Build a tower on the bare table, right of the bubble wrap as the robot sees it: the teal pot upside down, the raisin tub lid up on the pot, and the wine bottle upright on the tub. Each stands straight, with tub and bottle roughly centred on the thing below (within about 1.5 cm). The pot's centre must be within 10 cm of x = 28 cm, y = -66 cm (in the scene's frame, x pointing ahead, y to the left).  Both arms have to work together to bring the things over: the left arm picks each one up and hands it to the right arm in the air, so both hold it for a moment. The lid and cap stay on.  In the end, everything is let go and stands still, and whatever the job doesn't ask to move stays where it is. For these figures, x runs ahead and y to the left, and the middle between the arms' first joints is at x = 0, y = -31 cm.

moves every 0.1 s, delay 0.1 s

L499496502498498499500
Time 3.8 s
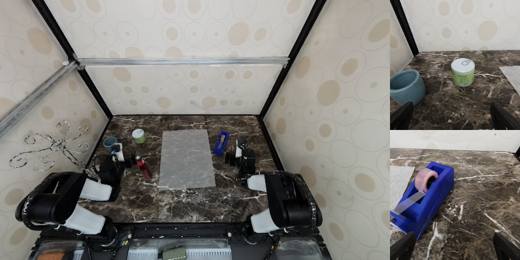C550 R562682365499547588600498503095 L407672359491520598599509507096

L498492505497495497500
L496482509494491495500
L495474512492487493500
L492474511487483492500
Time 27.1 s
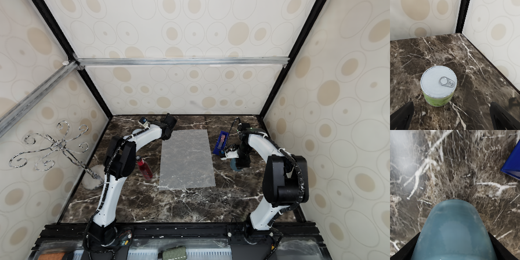C550 R560684348497600502500498600073 L425674395422541548547487587095

R502501495497496498490 L485519489487497513500
R501500495497497499490 L487517489488498512500
R500498495497497499490 L489517489489498511500
R499498495497497500490 L489517489489498511500
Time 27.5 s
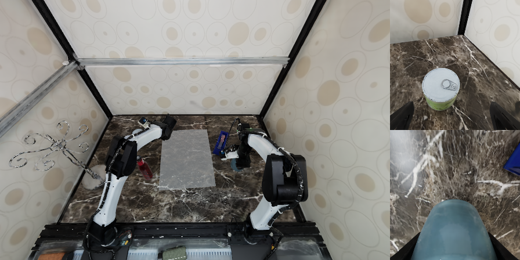C550 R560685348499600502500498600073 L424675395421539546546489588095

R499498495497497500490 L489518489489498510500
R499499493497497500490 L491516490489498509500
R499500493497498500490 L492511492491499507500
R499500494 L495503494494499504500
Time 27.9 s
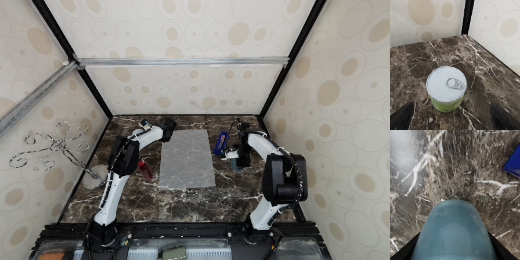C550 R560685347499600501497499600073 L422680393417537542545499589095

R500500496 L498498496497500502500
R500500497 L499498498
hold
hold
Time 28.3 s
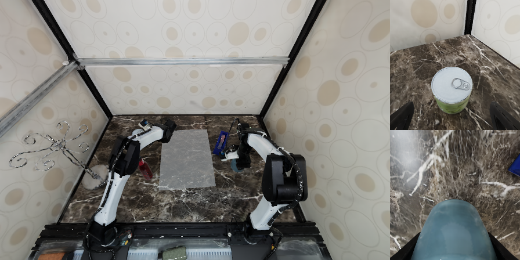C550 R560685346499600499497501600073 L421679392416536541545502589095

hold
R500506500 L494503503
R500512500 L487507506
R500516500 L480512509
R500518500 L478511511
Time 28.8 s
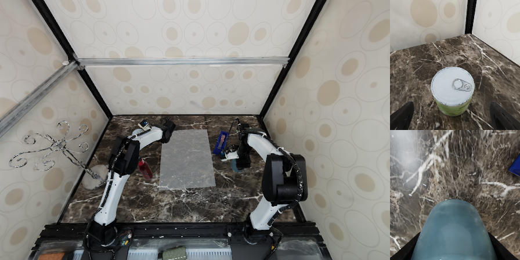C550 R560686346499600499497501600073 L418683393415536540544505590095

R500517500 L482507513503501498500
R500514501 L489503514504502497500
R500512501 L494500513504502497500
R500511501 L497498511504502497500
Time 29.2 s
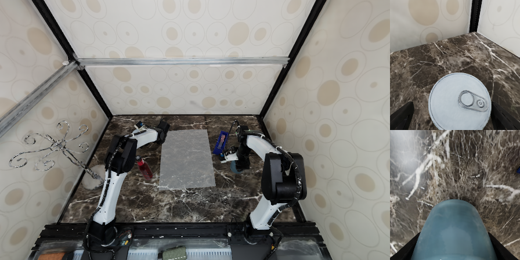C550 R560689346499600499497501600073 L411686395415535539543505590095

R500511501 L497499509503502497500
R500510500 L496502508502502497500
R500510500 L495503507502502497500
R500510499 L495503507502502497500
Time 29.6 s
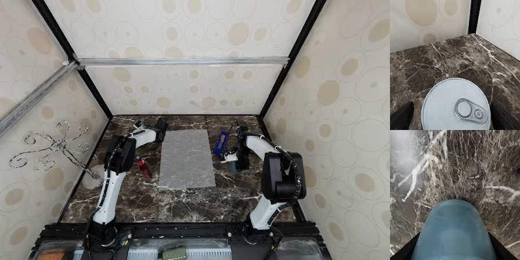C550 R560690347499600499497500600073 L409687397415534539543505590095

R500510499 L497502506502502497500
R500509499 L500500506502502496500
R500507499 L503499506502502496500
R500507499 L504499504502502496500
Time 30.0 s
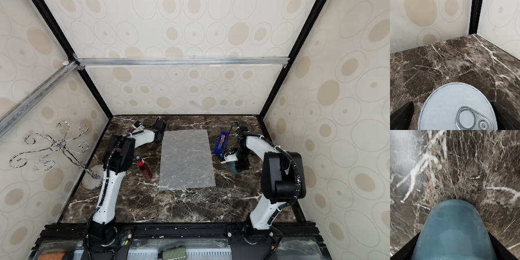C550 R560691347499600499497500600073 L407688397415534539543505590095

R500507499 L504499504502502496500
R500506499 L503499504502502496500
R500505499 L503499503502502497500
R500503500 L502498502
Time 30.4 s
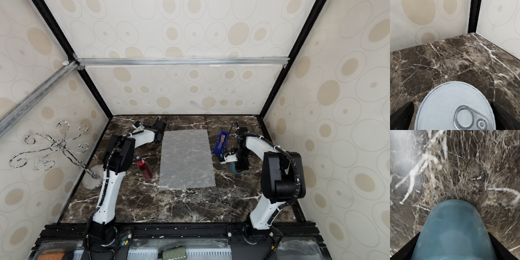C550 R560692346499600499497501600073 L408689397415535540544504590095

L501495502
L501493502
L501492501
L500495500
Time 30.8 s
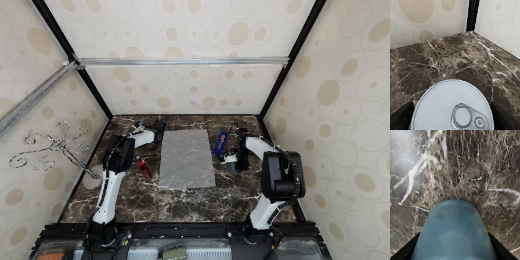C550 R560692346499600499497501600073 L408688398417536541545502589095

hold
hold
L500502499
L500502499
L500502499
L500502499
L500502499
L500502499
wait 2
R500504500
R500507500
R500506500
R500506500
R500506500
R500506500
R500506500
R500506500
R500506500
R500506500
R500506500
R500506500
R500506500
R500506500
R500506500
R500506500500500500523 L499501500499500500493
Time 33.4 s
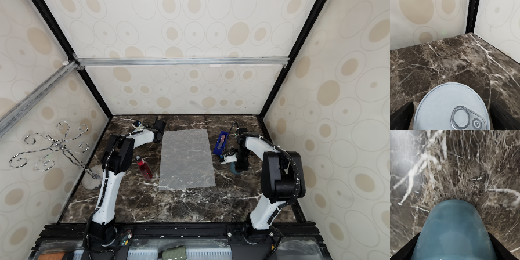C550 R560692346499600499497501600073 L408687398417536542545502589095

R500506500500500500523 L500501500499500500493
R500505499500500500516 L500501500499500500486
L500501500500500500486
R500495500 L500500500500500500486
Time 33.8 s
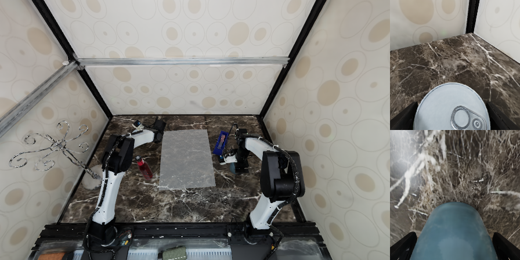C550 R560694346499600500497500600094 L408687398417536542545502589080

R500490499 L500500501500500500486
R500486499 L500491500500500500486
R500481499 L500482501500500500493
R500477501 L505469499498503499493
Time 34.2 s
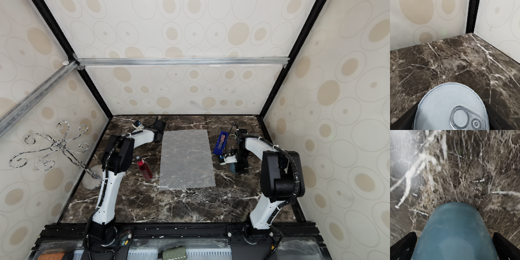C550 R560694346499600499497501600094 L408687398416536541545502589074

R500474502 L510455498497507498493
R500477501 L510455499499507497490
R500476499 L518449497499513495490
R500474499 L527449496498518494490
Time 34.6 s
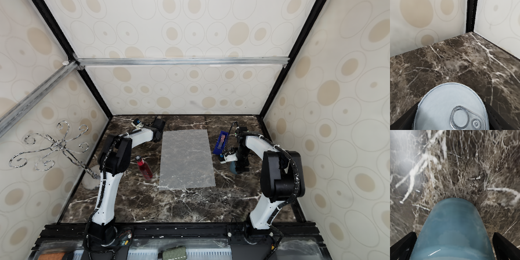C550 R560691346499600498497502600094 L409681396419540543549508587074

R500471500 L534453493496524493490
R500469501 L538454496497526492490
R499469499 L538456497498528491490
R497470498502500501500 L537459499499528491490
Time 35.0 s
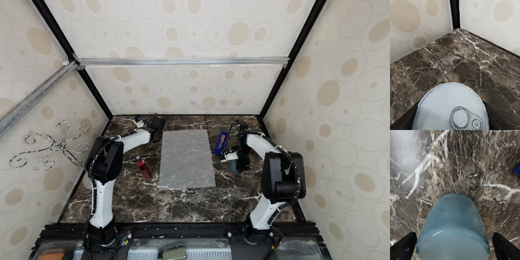C550 R560687347499600498497502600094 L417675391430548553565513575074

R493469497503501504500 L537462498499529492490
R488467497504501506500 L538462498500530492490
R480465497504501510500 L539462497501531492490
R474465498505502513500 L539461497502531491490
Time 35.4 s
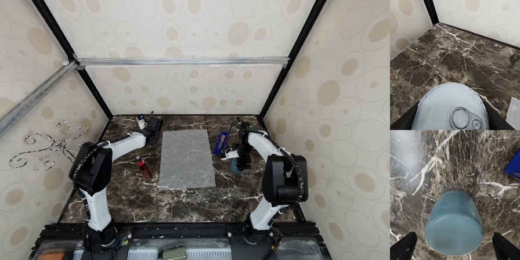C550 R559682347497600500497500600094 L425670387448557564582515555074

R470467497505503517500 L539460497504531491490
R467470497504503519500 L540460496505532491490
R465471497504503521500 L541460495505532491490
R463473498504503521500 L542460495506533491490
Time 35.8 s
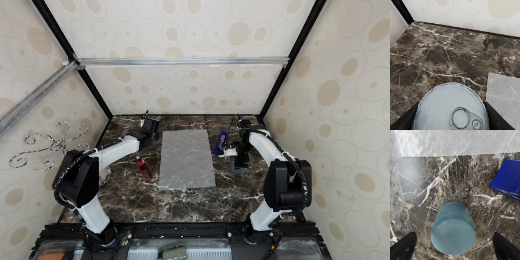C550 R551676346482598503499497600094 L434666382472564571596513527074

R463473498505503522500 L542459494507533490490
R463473499505503522500 L542459493508534490490
R463476499504503523500 L542458492509534490490
R462478498503503523500 L542457492510534490490
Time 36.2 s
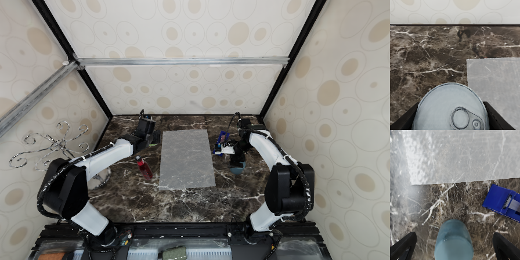C550 R543671346467594506502494600094 L442663378493568573600508502074

R462479498503502523500 L542457490510534489490
R462478499504502523500 L542456489511534489490
R463476500504502523500 L540456488512534489490
R463475501504502523500 L538456487512534489490
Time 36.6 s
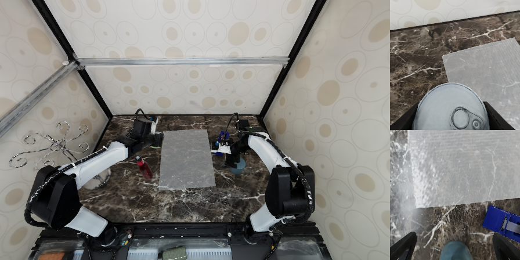C550 R532668346448585508505494600094 L452660372520569569596501471074

R463475501504502524500 L537456486513534488490
R463474501504501524500 L538455484513534488490
R464473501503501524500 L538456481513534488490
R465472502503500524500 L538456480514534487490
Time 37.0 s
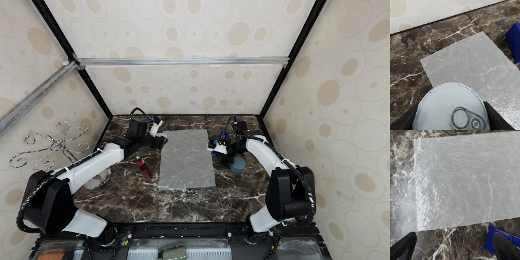C550 R524666346435576509507495600094 L459657368539567562586496450074

R465471502503500525500 L537457478514535487490
R466470501503499525500 L535457476514535487490
R466469501503498525500 L535457475514535486490
R467467501503498525500 L535457473514535486490
